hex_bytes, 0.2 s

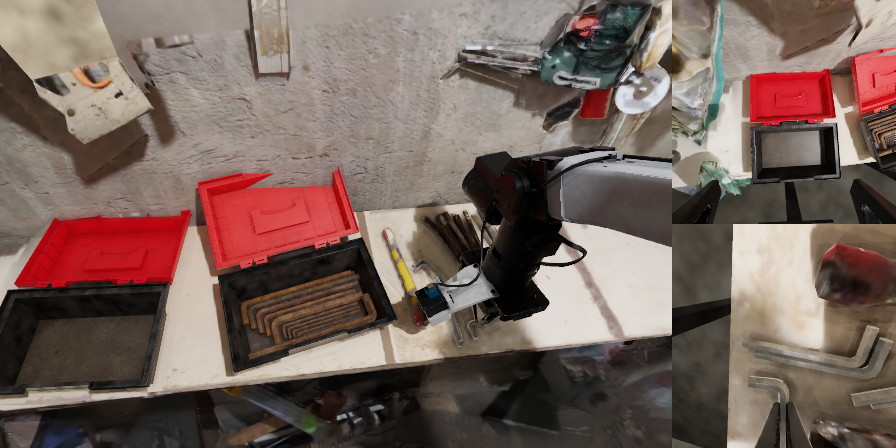R 211 537 224, -2 98 -18, -28 16 94, 6. L -363 255 211, 1 88 47, 100 -2 0, 95. Camera 555, 0 81 58, 100 -1 0

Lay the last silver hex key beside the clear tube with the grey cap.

8068087F07FB8147F3F60800800800800800800000
